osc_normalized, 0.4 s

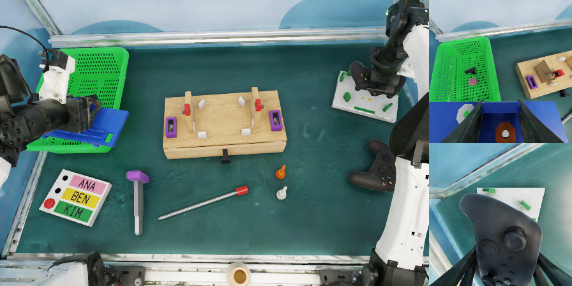R 525 -422 91, 20 -20 -96, -92 29 -25, 74. L 343 317 246, 73 -14 -67, -19 -98 0, 52. Camera 2 6 708, 47 5 -88, 2 -100 -5

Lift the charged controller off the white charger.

[-0.026, 0.010, 0.056, -0.004, 0.011, 0.001, -0.40, 0.000, 0.000, 0.000, 0.000, 0.000, 0.000, -0.01]
